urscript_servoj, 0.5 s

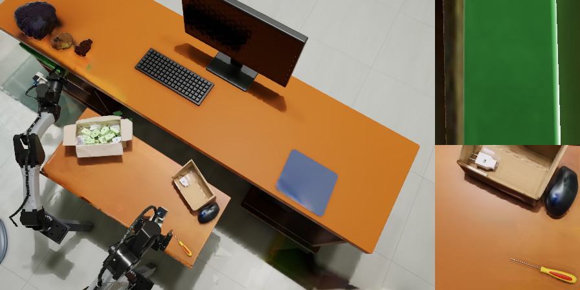R joints -12 77 99 -83 -7 -10, 278 -269 318, 50 1 -86, 1 -100 -1, 93. L joints 31 161 123 34 5 -88, 645 597 90, 90 43 -7, 8 0 100, 35. Camera 358 -466 1540, 23 13 -96, 51 -86 0
servoj([-0.2104, 1.3365, 1.7332, -1.4528, -0.1163, -0.1826]) # right
rq_move(0) # right
servoj([0.5347, 2.8070, 2.1544, 0.5854, 0.0947, -1.5311]) # left
rq_move(160) # left

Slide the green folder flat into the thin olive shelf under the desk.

servoj([0.5208, 2.8730, 2.2906, 0.4995, 0.0667, -1.5499]) # left
rq_move(255) # left
